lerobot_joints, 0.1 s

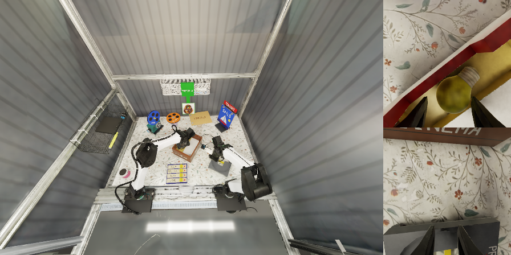R joints 15 75 40 -36 -7 -46, 250 -213 66, 28 22 -94, 86 -49 14, 30. L joints -45 125 98 -54 -18 -66, 357 22 56, 32 11 -94, 37 -93 1, 55. Camera -135 -67 901, 63 1 -78, -2 -100 -2
{"right_j1.pos": 14.5, "right_j2.pos": 74.9, "right_j3.pos": 40.0, "right_j4.pos": -35.9, "right_j5.pos": -6.9, "right_j6.pos": -45.6, "right_grip.pos": 32, "left_j1.pos": -45.0, "left_j2.pos": 124.7, "left_j3.pos": 97.9, "left_j4.pos": -54.2, "left_j5.pos": -18.0, "left_j6.pos": -65.8, "left_grip.pos": 58}

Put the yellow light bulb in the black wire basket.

{"right_j1.pos": 14.5, "right_j2.pos": 74.9, "right_j3.pos": 40.0, "right_j4.pos": -35.9, "right_j5.pos": -6.9, "right_j6.pos": -45.6, "right_grip.pos": 32, "left_j1.pos": -44.6, "left_j2.pos": 126.4, "left_j3.pos": 99.4, "left_j4.pos": -53.7, "left_j5.pos": -18.3, "left_j6.pos": -65.5, "left_grip.pos": 59}
